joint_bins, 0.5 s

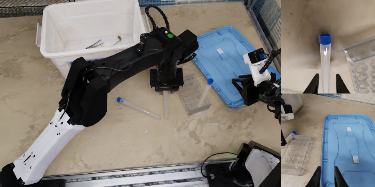R joints -34 49 24 -23 -43 -37, 252 -338 118, 78 28 -56, 34 -94 0, 24. L joints -55 149 140 -75 2 -50, 287 -128 30, 1 -10 -100, -11 -99 10, 29. Camera -119 -1 714, 51 -5 -86, -9 -100 0

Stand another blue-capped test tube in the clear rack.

128 128 128 128 128 128 66 128 128 128 128 128 128 80
